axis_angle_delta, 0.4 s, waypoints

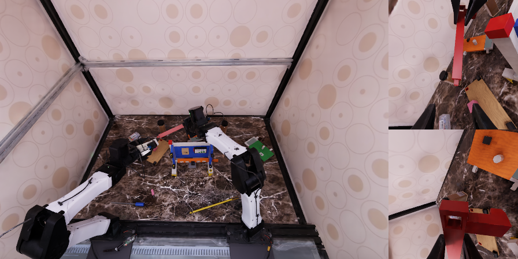R 485 -3 200, 64 49 -59, -48 -35 -81, 20. L 358 168 211, 84 -43 -34, -53 -46 -71, 47. Camera -121 -72 885, 64 2 -77, 2 -100 -1

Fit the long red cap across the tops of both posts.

right position: 0.9 2.3 6.2; rotation: 0.27 -0.95 0.16 15.8; gripper: 0.0
left position: 3.5 -2.1 3.5; rotation: 0.43 -0.90 0.03 13.9; gripper: 4.7
